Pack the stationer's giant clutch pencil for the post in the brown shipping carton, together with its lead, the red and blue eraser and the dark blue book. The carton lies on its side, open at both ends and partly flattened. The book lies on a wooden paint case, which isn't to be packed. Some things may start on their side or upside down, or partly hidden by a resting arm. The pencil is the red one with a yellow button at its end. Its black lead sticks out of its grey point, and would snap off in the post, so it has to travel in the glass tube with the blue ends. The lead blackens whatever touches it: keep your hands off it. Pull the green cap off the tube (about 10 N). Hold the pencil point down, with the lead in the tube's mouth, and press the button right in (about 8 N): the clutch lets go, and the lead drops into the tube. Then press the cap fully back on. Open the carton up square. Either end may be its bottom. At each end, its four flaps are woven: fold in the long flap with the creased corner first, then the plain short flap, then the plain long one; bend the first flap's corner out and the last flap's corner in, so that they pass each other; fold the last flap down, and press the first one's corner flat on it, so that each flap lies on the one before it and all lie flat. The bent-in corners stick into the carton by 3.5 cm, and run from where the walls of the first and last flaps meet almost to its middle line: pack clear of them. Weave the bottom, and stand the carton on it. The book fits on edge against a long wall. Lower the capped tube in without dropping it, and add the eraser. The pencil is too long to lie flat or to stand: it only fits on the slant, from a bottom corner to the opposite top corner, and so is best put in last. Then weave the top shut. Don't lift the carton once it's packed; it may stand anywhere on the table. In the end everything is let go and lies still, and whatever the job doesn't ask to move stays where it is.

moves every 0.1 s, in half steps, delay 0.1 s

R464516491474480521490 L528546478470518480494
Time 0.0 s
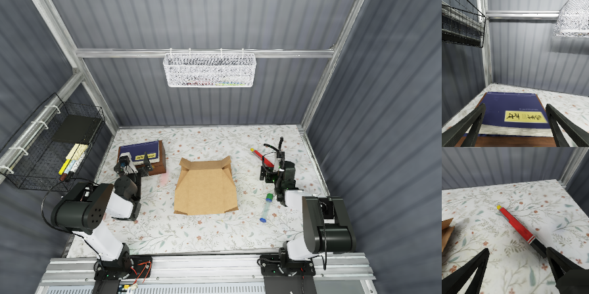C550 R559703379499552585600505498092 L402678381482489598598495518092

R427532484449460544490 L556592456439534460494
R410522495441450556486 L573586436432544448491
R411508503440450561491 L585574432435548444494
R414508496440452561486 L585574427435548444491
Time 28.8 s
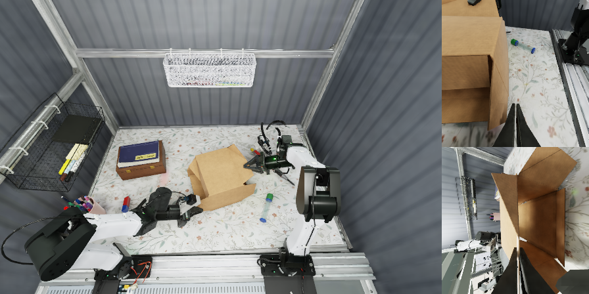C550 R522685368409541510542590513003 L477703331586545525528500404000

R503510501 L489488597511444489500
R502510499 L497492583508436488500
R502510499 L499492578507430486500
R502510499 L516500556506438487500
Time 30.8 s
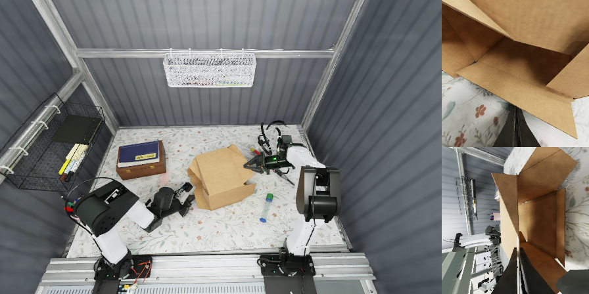C550 R523685368409540510542590513003 L467720351564552557567499426000

R502510499 L518474523511496489500
R503510501 L518462523514496486500
R503510501 L521452526517496483500
R503510501 L529450525520496479500
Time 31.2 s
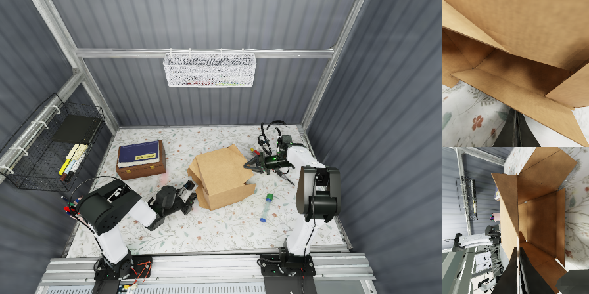C550 R523685368409540510541590513003 L471718353566548558566500425000

R503510501 L536450524520498479500
R503510501 L537462522518498480500
R503510501 L537470522514498481500
R503510501 L535484506508506488500
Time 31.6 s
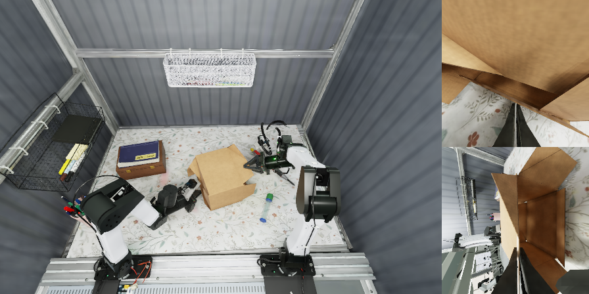C550 R523685368409540510541590513003 L476715354569541559565500424000

R502510499 L530494490504516494500
R503510501 L482500488497518499500
R503510501 L439504488493520503500
R503510501 L400504499490516506500
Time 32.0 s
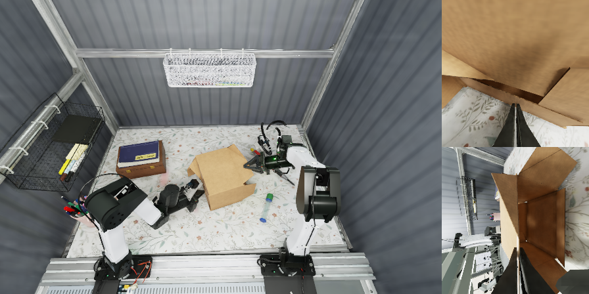C550 R523685368409540510541590513003 L476714354573540555560499420000

R502510499 L376508507489510511500
R503510501 L395514527487510512500
R503510501 L412522544486512512500
R503510501 L431506580493510509500
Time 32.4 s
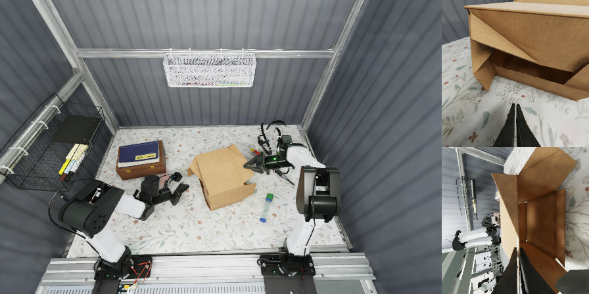C550 R523685368409540510541590513003 L458711361573543554560499420000

R503510501 L435492606499504507500
R503510501 L458510567496502506500
R503510501 L478528520491502504500
R503510501 L493542483486504503500
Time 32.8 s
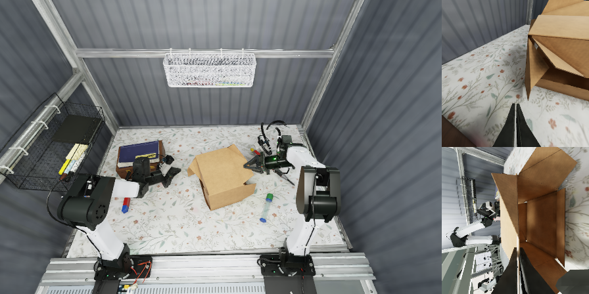C550 R523685368409540510541590513003 L448705378572542555559504420000

R503510501 L497540482488502503500
R503510501 L495536487490500502500
R503510501 L494532490493498503500
R503510501 L493532492493498503500
